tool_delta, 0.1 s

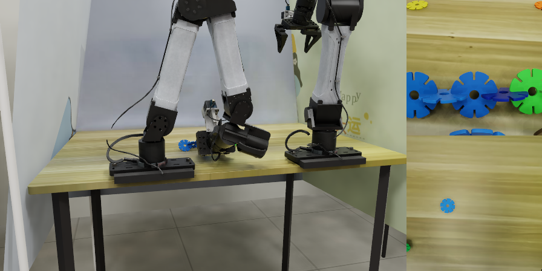R 299 -40 1193, -10 90 42, 97 0 24, 94. L 10 243 984, -28 39 88, 95 0 31, 38. Camera 262, 0 21 98, 100 0 0

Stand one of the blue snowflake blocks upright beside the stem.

R500500500500500500501 L502501499500502501514
